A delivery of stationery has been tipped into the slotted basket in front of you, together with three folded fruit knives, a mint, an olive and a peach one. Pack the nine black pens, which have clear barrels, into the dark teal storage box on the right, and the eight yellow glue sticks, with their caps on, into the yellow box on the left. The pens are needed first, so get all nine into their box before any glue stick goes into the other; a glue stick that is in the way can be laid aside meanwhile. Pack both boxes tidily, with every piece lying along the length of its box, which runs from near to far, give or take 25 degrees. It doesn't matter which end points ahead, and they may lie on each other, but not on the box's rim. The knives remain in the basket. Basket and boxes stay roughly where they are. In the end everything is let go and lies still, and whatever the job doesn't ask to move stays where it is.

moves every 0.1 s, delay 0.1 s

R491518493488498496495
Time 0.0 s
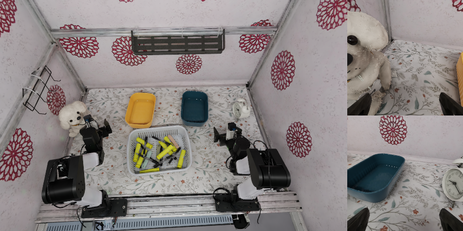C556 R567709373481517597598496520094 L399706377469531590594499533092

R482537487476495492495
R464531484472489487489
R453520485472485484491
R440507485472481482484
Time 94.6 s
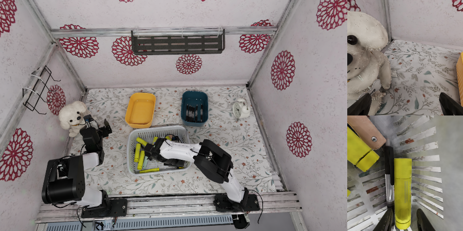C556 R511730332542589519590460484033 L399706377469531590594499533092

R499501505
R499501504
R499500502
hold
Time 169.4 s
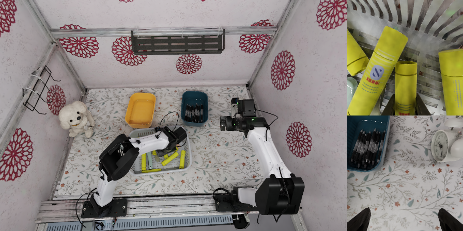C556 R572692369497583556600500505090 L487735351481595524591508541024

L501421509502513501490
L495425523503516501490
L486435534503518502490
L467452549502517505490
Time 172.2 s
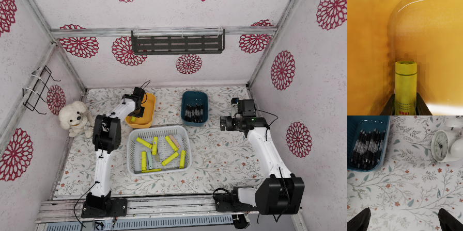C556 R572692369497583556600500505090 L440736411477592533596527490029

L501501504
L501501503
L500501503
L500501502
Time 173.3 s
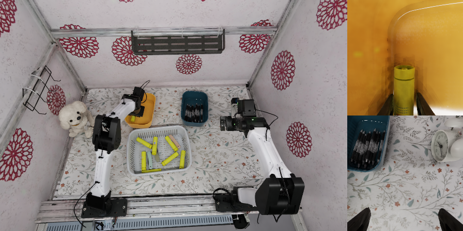C556 R572692369497583556600500505090 L440736411478592533596527491030

L504442482493504501500
L510428498502506497500
L513419509508508494500
L521426498508511493500
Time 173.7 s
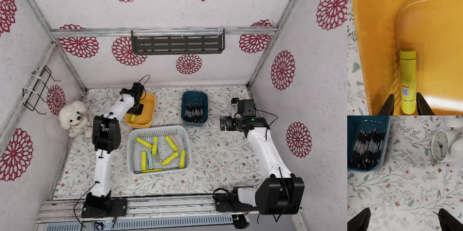C556 R572692369497583556600500505090 L441726409478594527596526486030

L530432483507513493500
L538447454502516494500
L547460435498519494500
L554469425497521493505
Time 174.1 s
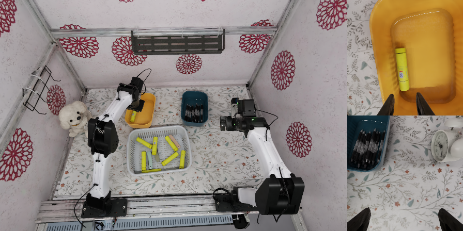C556 R572692369497583556600500505090 L447714403486594530595522476030

L556471428498521492505
L555473432500520491505
L554474434500519490500
L554479434500519490500
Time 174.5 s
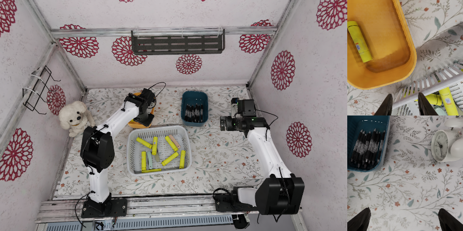C556 R572692369497583556600500505090 L464711378497597524588514455036

L553483433500519490500
L552490432499519490500
L550493432498519490500
L544495439498516491505
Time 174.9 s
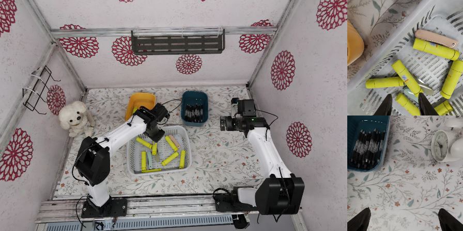C556 R572692369497583556600500505090 L481712356507598519576507435036

L538496446499514492505
L529494460500510493500
L522492470500507493500
L514488482501503493500
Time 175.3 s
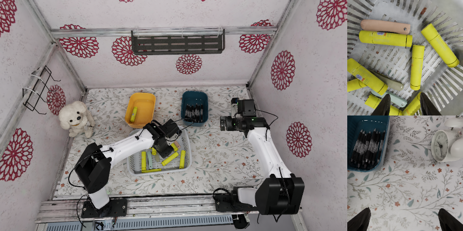C556 R572692369497583556600500505090 L493716339512598512563502423041

L509485490502501494500
L506483495502499495500
L505482496503499495500
L504482497502499495500
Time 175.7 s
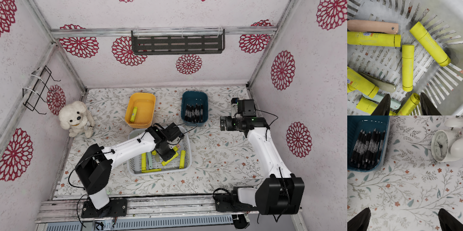C556 R572692369497583556600500505090 L494717337513598511562501421041

L504482497503499495500
L504482497502499495500
L503482497502499495500
L503485497502500496500
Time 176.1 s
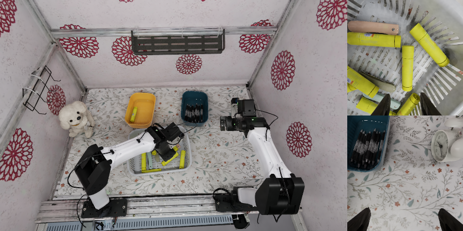C556 R572692369497583556600500505090 L495716337515598512562500422041

L502491497
L501498498
hold
hold
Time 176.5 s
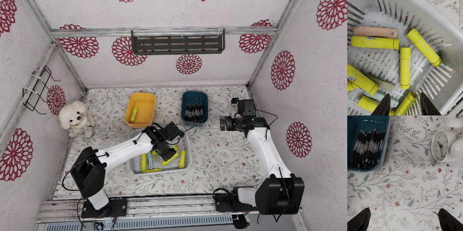C556 R572692369497583556600500505090 L496712336518597514562500422041

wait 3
L505510504501500499500
L511518509503500497500
L510532509502500498500
L508544507500500500500
L506545505
L506539505500500501500
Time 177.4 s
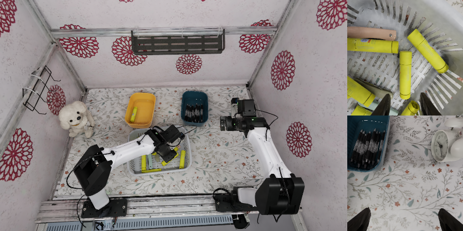C556 R572692369497583556600500505090 L497721337518597514562500422041

L508529507
L509524507
L507524506
L505525504
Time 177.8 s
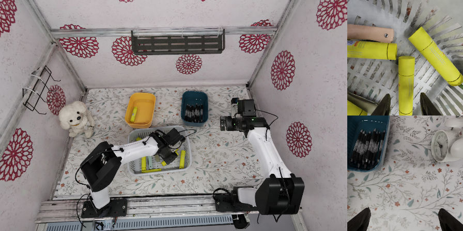C556 R572692369497583556600500505090 L498729338518597514562500422041

L503524503500500501500
L502522502
L502517501
L501514500
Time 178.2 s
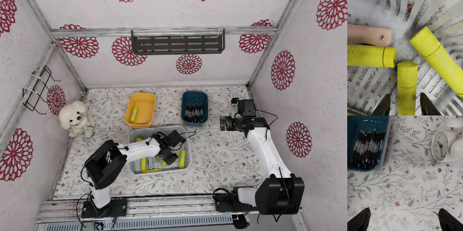C556 R572692369497583556600500505090 L498734339518597514562500422041

L501511500
L500510500
L499509500
L499509500
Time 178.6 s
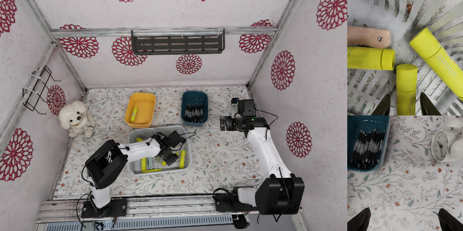C556 R572692369497583556600500505090 L499735339518597514562500422041

L498508500
L499505500
hold
hold
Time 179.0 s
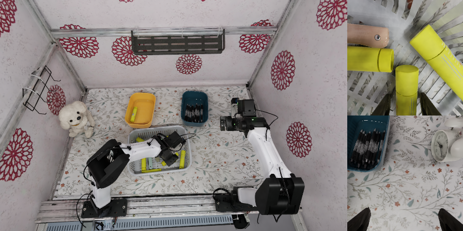C556 R572692369497583556600500505091 L499737339518597514562500422041

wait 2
L499502499
L499502499
L499502499
L499502499499500501473
L499502500499500501473
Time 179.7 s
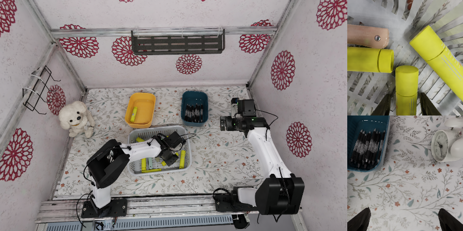C556 R572692369497583556600500505091 L499737339518597514562500422035

L499501499498500501485
L499501498498500501490
L499501498498500501490
L499501498498500501490
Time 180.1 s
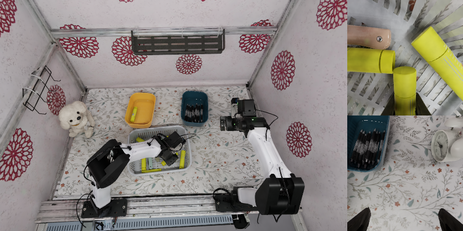C556 R572692369497583556600500505091 L499737339517597515562501422024

L499501498
L499501498
L499501498
L499501499
L499501498
L499501498
hold
L499501498
L494491494497500503490
L488482490495500505490
L488467489494497505490
L491453491495495503490
L498434497498492498490
L505419502501491493490
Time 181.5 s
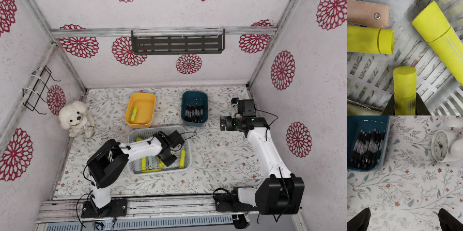C556 R572692369497583556600500505091 L495733336509599507564499423024

L506416510502490490490
L503421516502491490490
L490439529501489491490
L478453542499486493490
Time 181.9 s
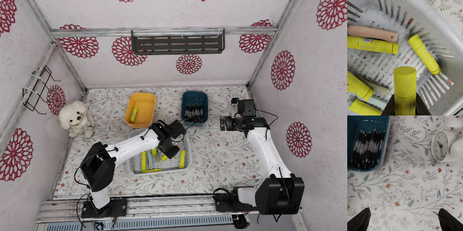C556 R572692369497583556600500505091 L499713339517598509570495429024

L468465558498483493490
L467471567498482493490
L467483570497483493490
L467489568497484494490
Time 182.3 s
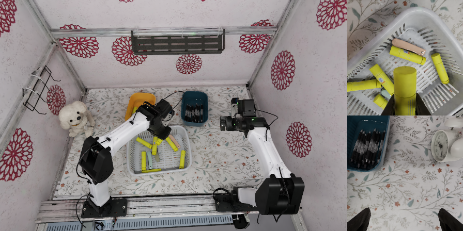C556 R572692369497583556600500505091 L489705359521597511583489446024

L467494564496484494490
L467496562495484494490
L472493580504484490490
L478489598512484487490
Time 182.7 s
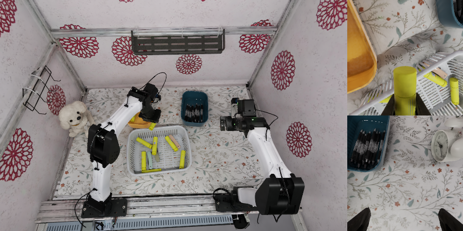C556 R572692369497583556600500505091 L476708383523597511592482465024

L477492587514484487490
L475496570513484488490
L478508538505486492490
L485514527502488494490
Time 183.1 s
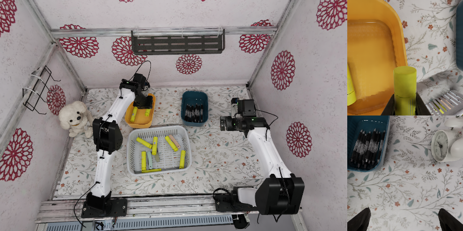C556 R572692369497583556600500505091 L466713407528593523595476480024

L494522517499491496490
L498527510496493497490
L502524513499496497490
L503519519503497497490
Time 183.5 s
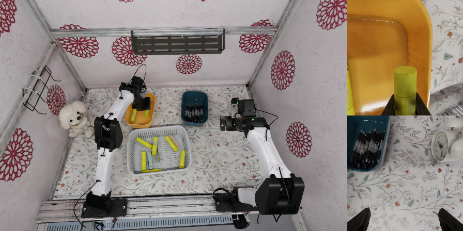C556 R572692369497583556600500505091 L463724410528594520596474490024

L502515517505499498490
L501513512505499498490
L500509506504499499490
L499508503502499499490
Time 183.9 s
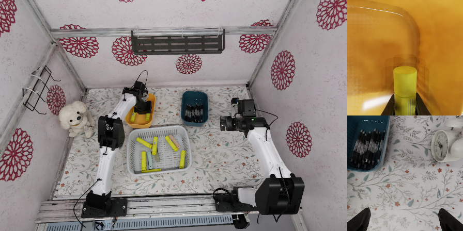C556 R572692369497583556600500505091 L463735411528594518596473492024

L499499505503500499490
L499500504
L499500504
L499500504
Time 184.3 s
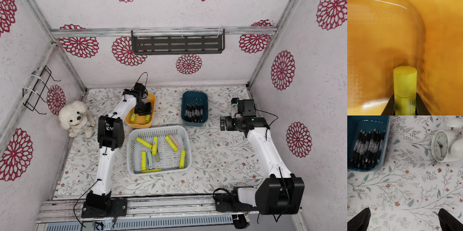C556 R572692369497583556600500505091 L463736411528594518596473493024

L499500504502500499514
L499500505502500499507
L499501504
L497502503
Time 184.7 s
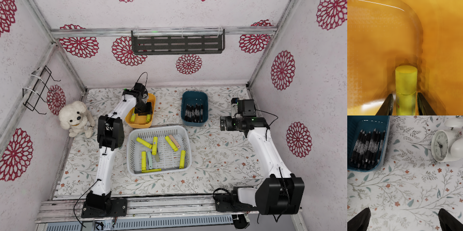C556 R572692369497583556600500505091 L464736411529594519596472492032

L497501503
L498501503
L498501503
L498501503
L498501503
L498501503
L498501503
L498501503
L498501503
L498501503
L498501503
L496491497499500501500
L494482491496500502500
L491462494500499502500
L488441500505498503500
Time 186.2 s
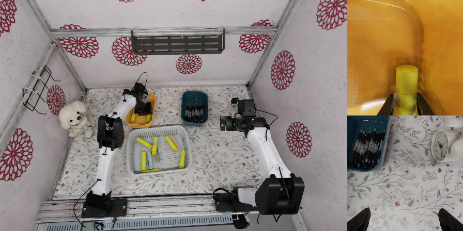C556 R572692369497583556600500505091 L464735410529594517596472493030

L487429500509497505500
L485416498511496507500
L493410502517495509500
L502410508522494510500
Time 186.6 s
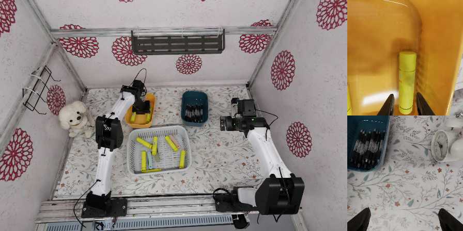C556 R572692369497583556600500505091 L461726408523596518597477495030

L509428483519493513504
L516445455514493515500
L517459431511493517505
L516462428514492517500
